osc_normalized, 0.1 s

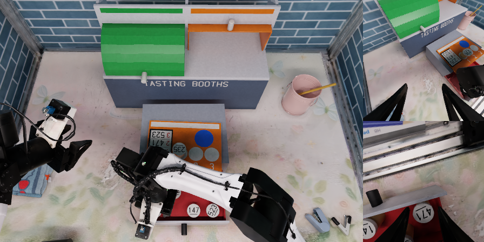R 133 77 52, -32 10 -94, 25 97 1, 54. L 268 250 259, 63 -44 -64, -57 -82 0, 66. Camera 2 -4 867, 45 1 -89, 1 -100 -1

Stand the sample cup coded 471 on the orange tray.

[-0.002, -0.002, -0.003, 0.000, 0.000, 0.000, -0.14, 0.000, 0.000, 0.000, 0.000, 0.000, 0.000, -0.42]
